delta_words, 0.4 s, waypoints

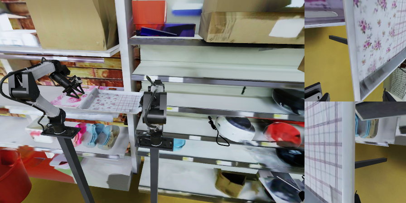R -78 524 830, -63 66 41, 72 69 -1, 3. L -480 456 871, 65 76 3, 76 -64 -14, 57. Camera 855, 0 50 86, 100 0 0

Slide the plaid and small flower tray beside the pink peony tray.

R right 5 up 8 away 13 tipaway 3 cw 2 tipright 1 close 3 L right 2 down 3 near 3 tipright 1 open 1
